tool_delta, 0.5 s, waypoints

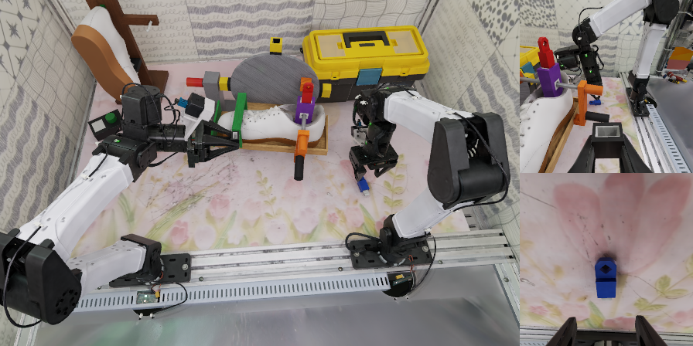R 279 768 411, 5 97 -22, 98 0 20, 54. L -69 551 377, 99 15 3, 5 -8 -100, 22. Camera 833, -2 88 48, 100 2 0

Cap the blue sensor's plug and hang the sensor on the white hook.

R506500549500499499501 L500500500500500500478
